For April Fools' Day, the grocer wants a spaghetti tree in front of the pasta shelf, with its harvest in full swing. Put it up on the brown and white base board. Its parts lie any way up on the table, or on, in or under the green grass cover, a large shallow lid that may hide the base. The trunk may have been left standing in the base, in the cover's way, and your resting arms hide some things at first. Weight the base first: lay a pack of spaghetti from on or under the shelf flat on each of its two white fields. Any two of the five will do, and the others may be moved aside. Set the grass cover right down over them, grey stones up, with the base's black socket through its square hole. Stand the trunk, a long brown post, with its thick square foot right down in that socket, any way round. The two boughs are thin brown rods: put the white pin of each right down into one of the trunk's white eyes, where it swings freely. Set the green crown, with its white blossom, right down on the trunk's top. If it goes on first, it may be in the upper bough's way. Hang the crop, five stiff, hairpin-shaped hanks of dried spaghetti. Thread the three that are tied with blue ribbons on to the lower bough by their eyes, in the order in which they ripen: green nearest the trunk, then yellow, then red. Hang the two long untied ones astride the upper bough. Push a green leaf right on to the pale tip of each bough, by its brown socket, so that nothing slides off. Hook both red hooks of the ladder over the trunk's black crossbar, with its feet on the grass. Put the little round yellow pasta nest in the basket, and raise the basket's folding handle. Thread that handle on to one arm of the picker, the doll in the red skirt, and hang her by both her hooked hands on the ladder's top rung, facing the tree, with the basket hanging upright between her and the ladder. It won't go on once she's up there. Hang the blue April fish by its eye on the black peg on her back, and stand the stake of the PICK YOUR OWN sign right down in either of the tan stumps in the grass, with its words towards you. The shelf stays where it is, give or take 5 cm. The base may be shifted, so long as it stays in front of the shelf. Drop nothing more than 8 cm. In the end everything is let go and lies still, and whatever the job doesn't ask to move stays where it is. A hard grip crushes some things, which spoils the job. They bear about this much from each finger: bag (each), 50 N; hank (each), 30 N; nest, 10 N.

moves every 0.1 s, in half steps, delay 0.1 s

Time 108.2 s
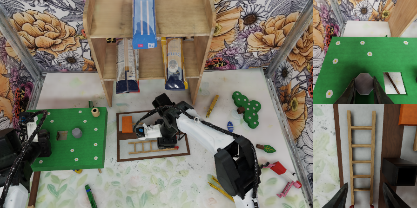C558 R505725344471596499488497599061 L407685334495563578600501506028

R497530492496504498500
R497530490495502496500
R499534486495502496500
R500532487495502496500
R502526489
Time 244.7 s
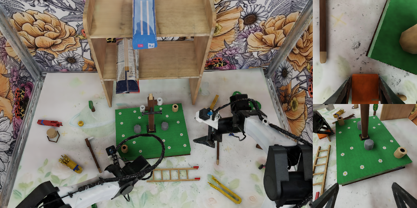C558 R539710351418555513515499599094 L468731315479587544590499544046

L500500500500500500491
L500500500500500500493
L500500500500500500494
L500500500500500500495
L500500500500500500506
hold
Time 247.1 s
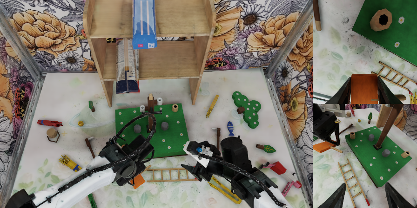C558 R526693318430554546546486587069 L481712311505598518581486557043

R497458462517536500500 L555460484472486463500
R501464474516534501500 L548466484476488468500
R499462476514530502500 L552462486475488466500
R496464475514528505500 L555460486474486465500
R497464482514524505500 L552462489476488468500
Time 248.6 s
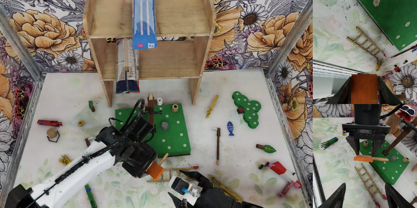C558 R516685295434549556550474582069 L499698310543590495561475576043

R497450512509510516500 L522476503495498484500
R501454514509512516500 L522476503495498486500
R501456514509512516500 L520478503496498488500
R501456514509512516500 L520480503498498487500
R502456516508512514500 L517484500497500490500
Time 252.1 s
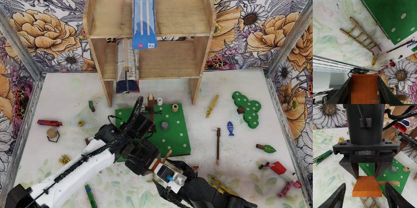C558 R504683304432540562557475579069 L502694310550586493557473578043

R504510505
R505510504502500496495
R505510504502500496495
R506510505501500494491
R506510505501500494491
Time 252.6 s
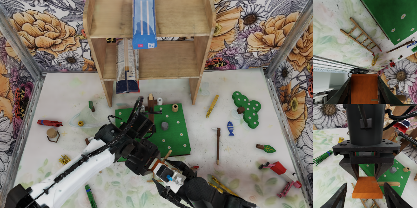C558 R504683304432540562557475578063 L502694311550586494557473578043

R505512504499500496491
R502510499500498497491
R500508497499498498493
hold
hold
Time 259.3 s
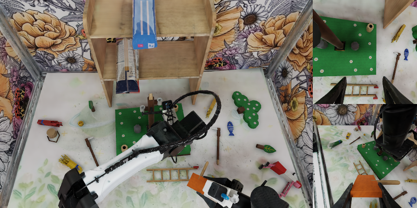C558 R535673291426541553546474585043 L519690339507583555598483513062

R523496478500468500500 L519548536526504521500
R519496478501468502500 L517548532526504521500
R521492492501470502500 L516546531526504521500
R526494508501476502500 L516546531526504521500
R524496522496482505500 L516544531526504518500
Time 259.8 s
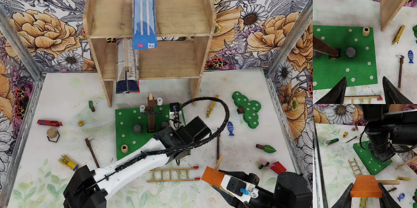C558 R545669295426540554545470584043 L522696343505578563599489506062

R519496526495484506500 L514546529526504518500
R517496530493488508500 L508552521520502520500
R520492537492492509500 L506558515516500518500
R524496549488496511500 L504548512512498516500
R522498556485496514500 L499536508510498513500
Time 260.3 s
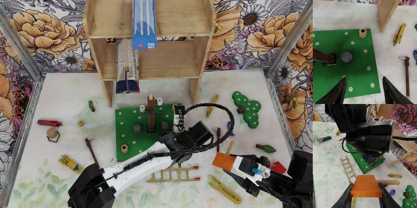C558 R553666306427541555546470584043 L524702345503574568600495500062

R518500554485496516500 L499524508510496510500
R514500545486496515500 L499520508512496509500
R509498536489496516500 L497520510512496509500
R504496529489496516500 L499520508512496509500
R500496523489496516500 L498520507509496508500
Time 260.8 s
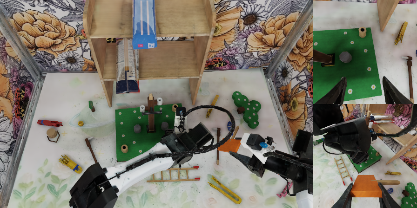C558 R559666318427543553549479585043 L524704346502573569600497500062

R498498517488496517500 L496514505505496506500
R497500512488498517500 L495506504
R497500510488498517500 L495498504
R496500508488498517500 L498496501
R496502508485498516500
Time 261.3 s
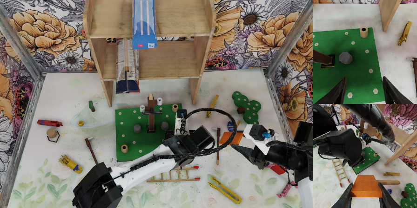C558 R561666323426542552550482585043 L524706347499571571600501501062

R496502508485500516500
R494502502486498515500
R492504496488498514500
R490504493490498513500
R488504491490498513500
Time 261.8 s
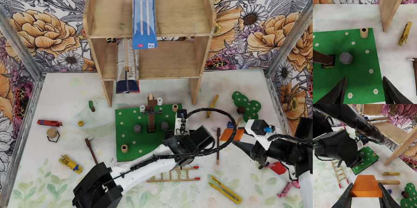C558 R562665326426542552551485585043 L524706347498570571600501501062

R488504491490498513500
R490504490490496513500
R490506490491496512500
R491508492492498509500
R495508494492498506500
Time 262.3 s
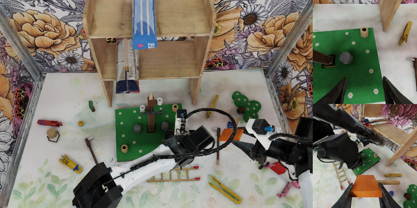C558 R561665325424539551551488585043 L524706346498571571600501501062

R498510494494500505500
R499510496
R500508497
hold
hold
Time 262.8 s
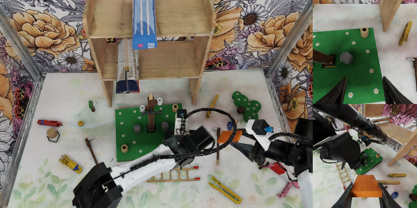C558 R560666325422539549551492586043 L524706346498571571600501502062

R507502522490504507500
R511504544480506517500
R505508554472508526500
R500502553472510529500
R494494545474510532500
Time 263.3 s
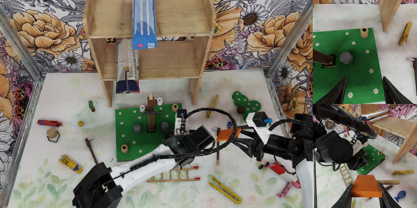C558 R562670329420538547554509584043 L524706346498571571600501502062

R492494543474510535500
R490500543471508534500
R488506541469508536500
R488508541469508536500
R488508541469510536500
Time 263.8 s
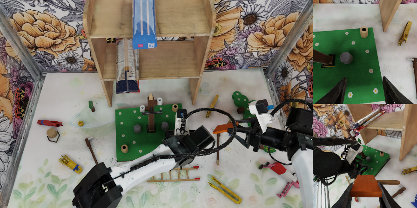C558 R561672337416531545555538574043 L524706346498571571600501501062

R488506544469510536500
R489504546469508536500
R489502546471508534500
R489500546472508533500
R488500541472508533500
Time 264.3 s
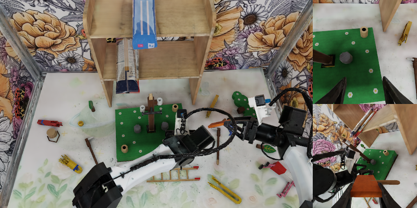C558 R560676343413522545547567557043 L524706346499571571600501501062

R490498543474510532500
R491500544476512531500
R492500546477512530500
R492496546479514528500
R494492545482514529500
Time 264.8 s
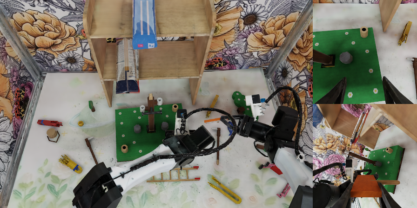C558 R558681349413514546533588535043 L524706346499571571600501501062

R494492545480514530500
R495494546480516530500
R496500551479520528500
R494504552479522528500
R482504563484522525500
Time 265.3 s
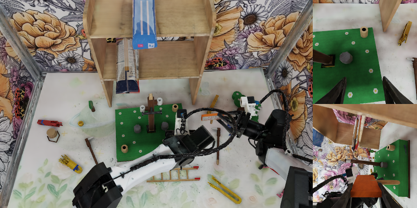C558 R556686354413507548514598510043 L524706346499571571600501501062

R471506572487522520500
R455498576495518514500
R448486584504516509500
R454474582512516506500
R452474579514514502500
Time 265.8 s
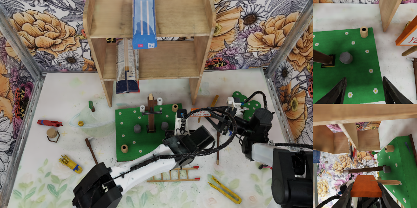C558 R547693363413506549502600491043 L524706346499571571600501501062

R446476575516512501500
R437478580516508501500
R457482562514510499500
R462476559518510501500
R464468555521510502500
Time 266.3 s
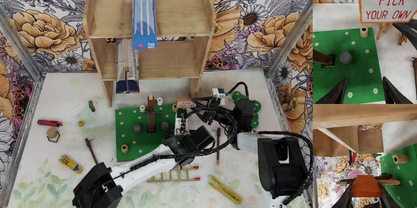C558 R535693372412505546501600491043 L524706346499571571600501501062

R460462560524510502500
R469464548524510502500
R473474538524508502500
R480482537526510501500
R485484536526510501500
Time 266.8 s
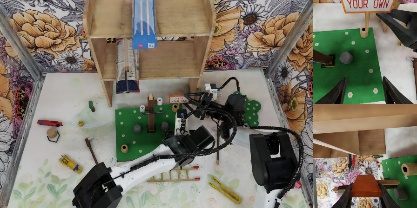C558 R528693377411503545500600494043 L524706346499571571600501501062

R487484530524510502500
R492480523523510500500
R497480522523510500500
R498482521521510502500
R498486521520510500500
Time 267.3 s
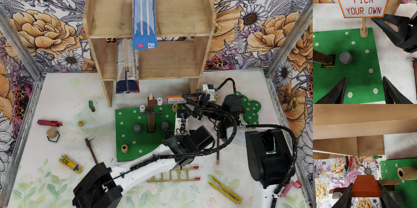C558 R527696378410503544500600494043 L524706346499571571600501501062

R498488521520510500500
R497482520520510500500
R497478520520510500500
R497476520520510500500
R497474520520510500500
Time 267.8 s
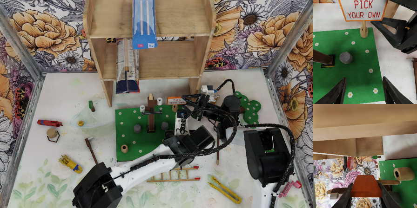C558 R527698378410503544500600493043 L524706346499571571600501501062

R497474520520510500500
R497474520520510500500
R499476518520508500500
R500480517517508500500
R504484515513508500500
R504492505507504500500
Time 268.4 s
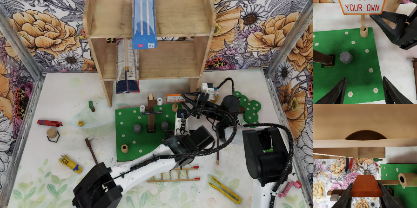C558 R526695380412500547500600500043 L524706346499571571600501501062

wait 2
R499504496
R499504496
R500504497
R499504496
R499504496
R500502497
R499502498
R499502498
R500508500
R500514500494500499500
R500518500494500499500
R500520500494498499500
R498524501493500500500
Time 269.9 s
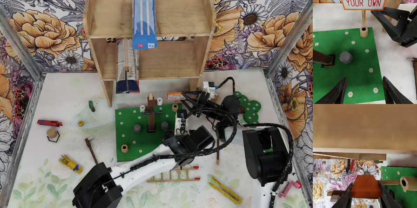C558 R527695381413499549500600503043 L524706346499571571600501501062

R498524501493500500500
R500520503494500499500
R500516503
R500512503
R498510501
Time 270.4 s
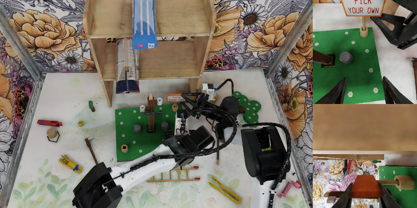C558 R527698381413500549501600501043 L524706346499571571600501501062

R500508500501498502500
R503510500506498501500
R503516500
R503514500
R501512502503498500500
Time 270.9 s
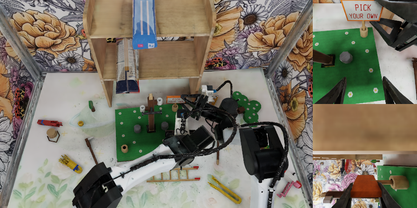C558 R527701381412500548501600500043 L524706346499571571600501501062

R501512502
R501514502500500500500
R501510502
R501506502
R501506502
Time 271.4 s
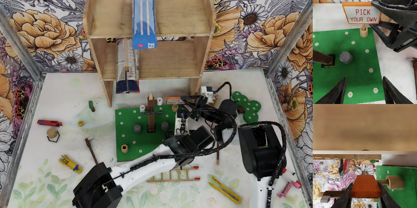C558 R527703381412500548501600501043 L524706346499571571600501501062

R501506502
R501506502
R501506502
R501506502
R501506502
R501506502
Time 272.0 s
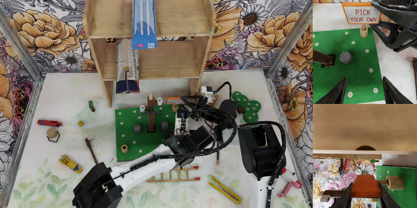C558 R526703381412499548500600502043 L524706346499571571600501501062

R501506502
R501506502
R500506500
R500506500
R500506500497500500524
R500506500497500500524
R500500500498500501515
R500486500
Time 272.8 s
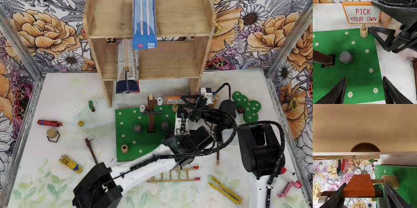C558 R526705381412501548501600499066 L524706346499571571600501501062

R500484500
R500484500
R500484500
R500484500
R500484500
R500484500
R500486500
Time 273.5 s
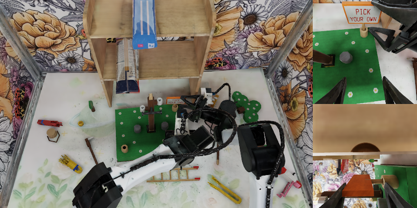C558 R526705381412501548500600499066 L524706346499571571600501501062

R500488500
R500490500
R500490500
R500492500
R500492500
